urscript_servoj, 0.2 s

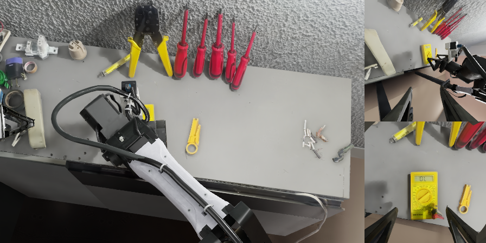R joints 54 137 122 -56 17 37, 356 103 69, 41 8 -91, 24 -97 3, 91. L joints 24 84 69 -69 48 9, 292 304 193, 37 -65 -67, 6 -70 71, 50. Camera 76 -56 1023, 32 6 -94, 19 -98 0
servoj([0.9485, 2.3982, 2.1242, -0.9752, 0.3047, 0.6481]) # right
rq_move(1) # right
servoj([0.4222, 1.4635, 1.2049, -1.2079, 0.8442, 0.1593]) # left
rq_move(116) # left

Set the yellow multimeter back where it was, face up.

servoj([0.8940, 2.4571, 2.1699, -0.9534, 0.2527, 0.5880]) # right
rq_move(115) # left
